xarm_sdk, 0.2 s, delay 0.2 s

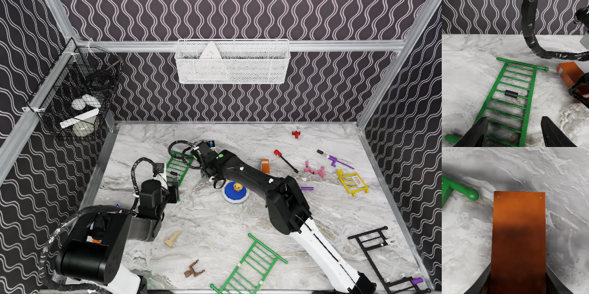R 459 94 14, 50 7 -86, 15 -99 0, 44. L 379 254 84, 91 -8 -40, -7 -100 4, 60. Camera -125 56 891, 63 1 -78, 0 -100 -1
right.set_servo_cartesian([458.5, 93.7, 14.4, 179.7, -30.4, 8.9])
right.set_gripper_position(403)
left.set_servo_cartesian([379.0, 253.7, 84.2, 173.7, -66.1, 1.8])
left.set_gripper_position(548)

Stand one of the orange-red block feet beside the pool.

right.set_servo_cartesian([457.6, 117.4, 59.1, 192.3, -28.2, 0.5])
right.set_gripper_position(312)
left.set_servo_cartesian([403.4, 197.2, 149.9, 114.3, -34.0, 42.0])
left.set_gripper_position(550)
